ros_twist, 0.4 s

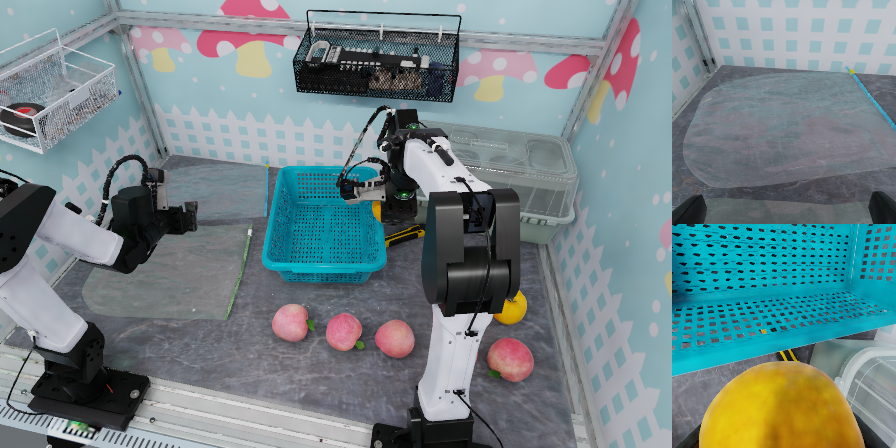R 421 -185 176, 42 13 -90, 89 16 44, 70. L 395 317 119, 94 15 -31, 15 -99 -1, 94. Camera -242 -194 744, 71 14 -69, 19 -98 0

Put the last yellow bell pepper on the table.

right_twist: {linear: {x: -0.098, y: -0.064, z: -0.008}, angular: {x: 0.01, y: -0.01, z: 0.09}}
right_gripper: {position: 0.068}
left_twist: {linear: {x: 0.000, y: 0.000, z: 0.000}, angular: {x: 0.00, y: 0.00, z: 0.00}}
left_gripper: {position: 0.094}
